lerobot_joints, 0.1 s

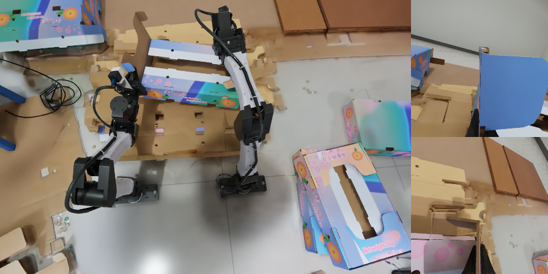R joints 11 112 118 -48 35 -10, 524 -227 316, 71 -44 -55, -14 -86 49, 3. L joints -9 75 32 52 -2 -16, 409 171 298, 98 -12 15, -16 -95 28, 3. Camera -151 -29 1017, 36 -6 -93, -8 -100 3
{"right_j1.pos": 11.1, "right_j2.pos": 111.8, "right_j3.pos": 117.6, "right_j4.pos": -47.8, "right_j5.pos": 35.0, "right_j6.pos": -9.6, "right_grip.pos": 3, "left_j1.pos": -9.1, "left_j2.pos": 75.2, "left_j3.pos": 32.0, "left_j4.pos": 51.7, "left_j5.pos": -1.8, "left_j6.pos": -15.8, "left_grip.pos": 3}

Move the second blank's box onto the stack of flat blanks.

{"right_j1.pos": 11.7, "right_j2.pos": 113.8, "right_j3.pos": 119.1, "right_j4.pos": -46.5, "right_j5.pos": 33.4, "right_j6.pos": -10.0, "right_grip.pos": 0, "left_j1.pos": -8.4, "left_j2.pos": 77.3, "left_j3.pos": 30.7, "left_j4.pos": 52.0, "left_j5.pos": -1.5, "left_j6.pos": -15.5, "left_grip.pos": 0}
